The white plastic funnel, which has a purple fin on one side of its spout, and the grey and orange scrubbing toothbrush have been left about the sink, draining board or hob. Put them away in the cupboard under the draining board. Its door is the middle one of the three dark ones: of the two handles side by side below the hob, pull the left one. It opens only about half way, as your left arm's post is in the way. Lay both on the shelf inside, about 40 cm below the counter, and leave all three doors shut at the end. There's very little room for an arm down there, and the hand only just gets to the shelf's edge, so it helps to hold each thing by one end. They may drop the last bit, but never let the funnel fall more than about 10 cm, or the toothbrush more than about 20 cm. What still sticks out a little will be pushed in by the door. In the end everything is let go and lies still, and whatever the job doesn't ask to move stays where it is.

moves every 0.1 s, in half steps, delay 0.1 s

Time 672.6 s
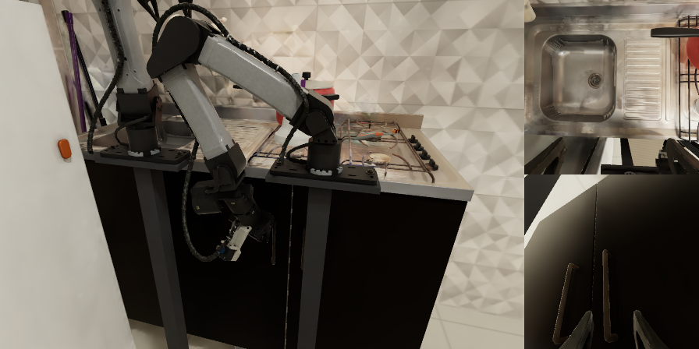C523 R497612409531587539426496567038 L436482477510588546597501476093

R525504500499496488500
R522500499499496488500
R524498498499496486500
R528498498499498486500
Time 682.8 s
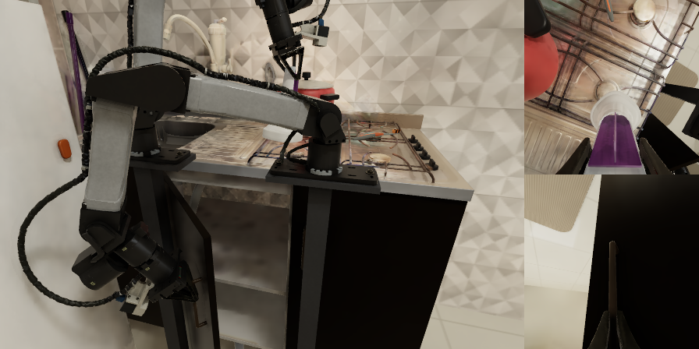C523 R460619365552585511479500598008 L517515445533594499518493402046

L477460489502490500490
L483472498504492499490
R500504500 L486474501504494499490
L488474503505496497490
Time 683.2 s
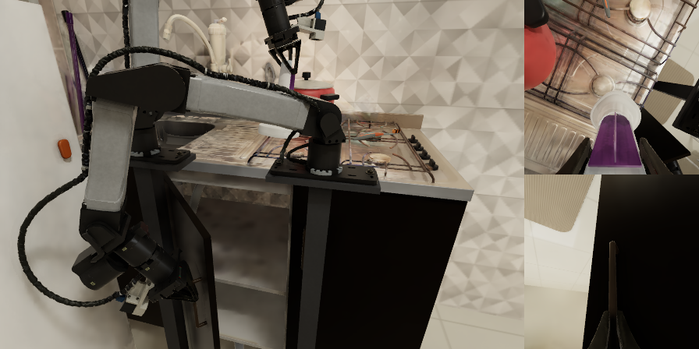C523 R460619365552585511479500598008 L515513443533594499520492402046

L488474503505496497490
L490474502505496497490
L490476502503496497490
L494484501
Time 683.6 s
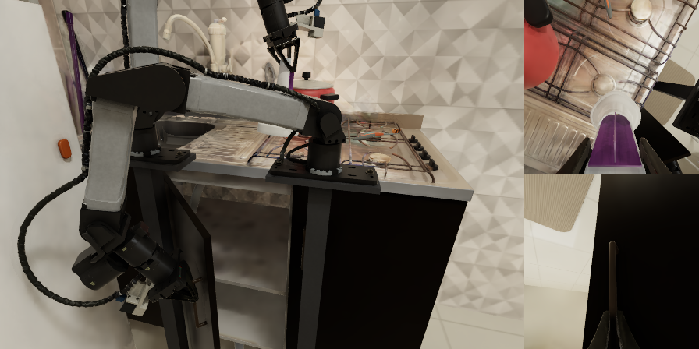C523 R460619365552585511479500598008 L514511443534594501521493403046

L499492502
hold
hold
hold
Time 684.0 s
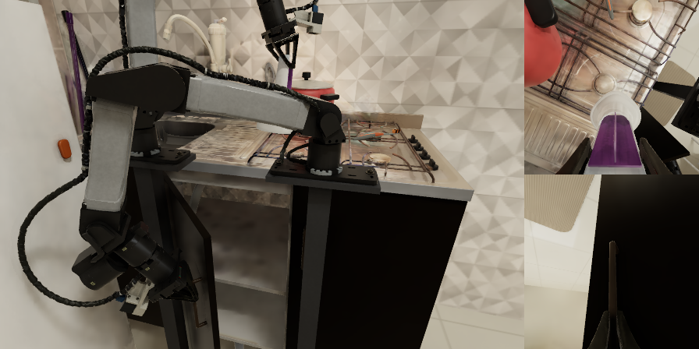C523 R460619365552584511479500598008 L514509444534594502522494403046

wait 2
L483500490493492506490
L468498477489482513490
L439492451480468521490
L417482427473456525490
L405482409469448528490
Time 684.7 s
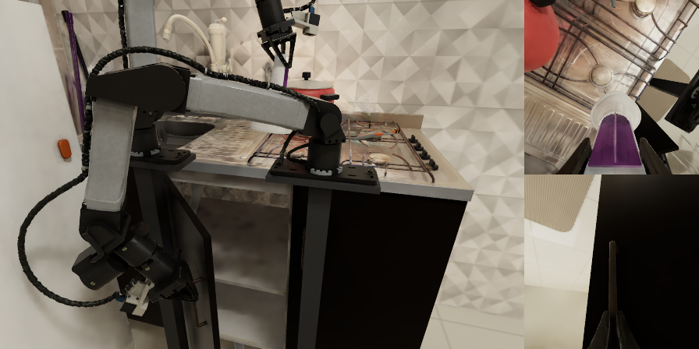C523 R460619365552584511479500598008 L509508439528596499534489406046

L401490402468442528490
L419532406471444527490
R500504500 L439566416473448527490
L468606432482460521490
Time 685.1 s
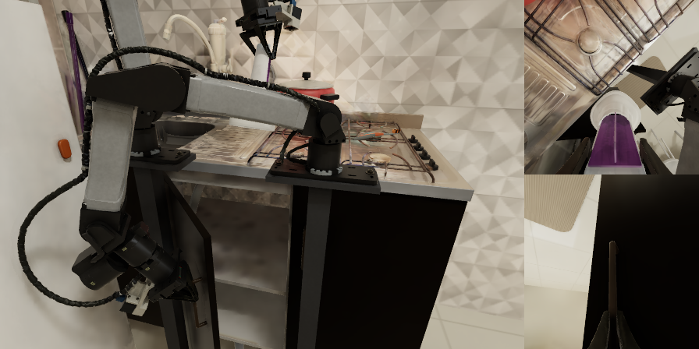C523 R460619365552584511479500598008 L496507424520598493556483419046

L495626450491468512490
R500504500 L515638459500480498490
L530638468505488486490
L536630471510500473490
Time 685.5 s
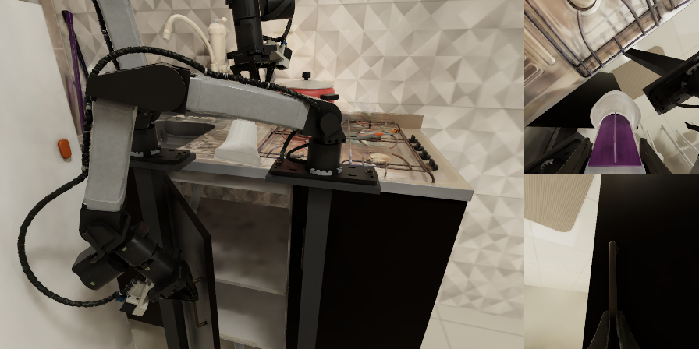C523 R460619365552584511479500598008 L493529415513599491565484426046

R500504500 L539624472514508464490
L531612474520518461490
L524602478521526458490
L515592484522530460490
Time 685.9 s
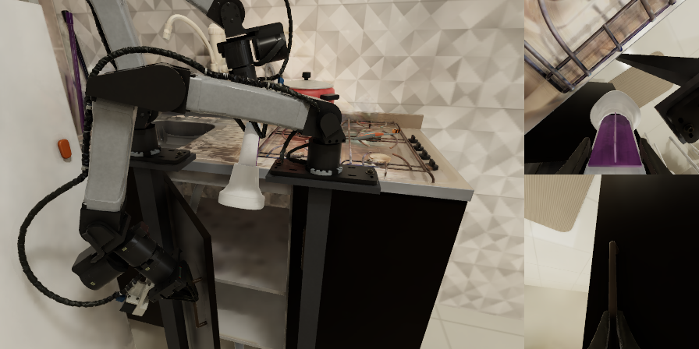C523 R460619365552584511479500598008 L493549409524597495557482420046

L508586490522532462490
L504578493523534468490
L503574495524534472490
R500504500 L505572497526536478490
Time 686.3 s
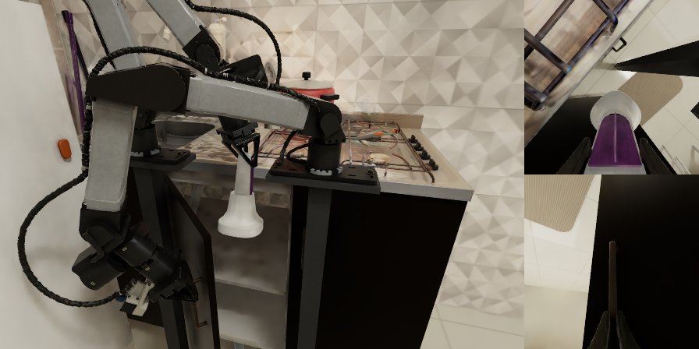C523 R460619365552584511479500598008 L489563407535594499542484411046

L501574498525536484490
L502574500524534490490
L504572499525532492490
R500504500 L506574501524530497490
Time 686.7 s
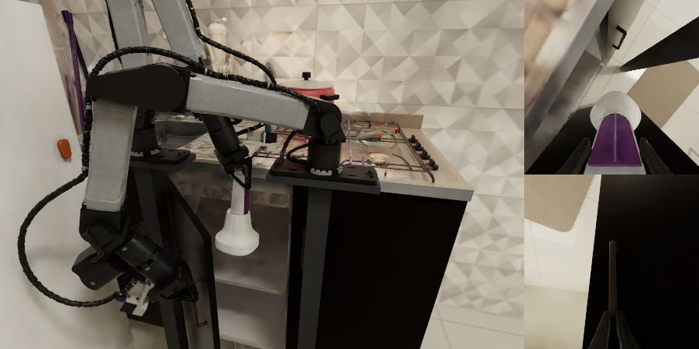C523 R460619365552584511479500598008 L486577406535594503527493404046

L504574501520528499490
L503574503519524502490
L503574503517522504490
L507574503513518503490
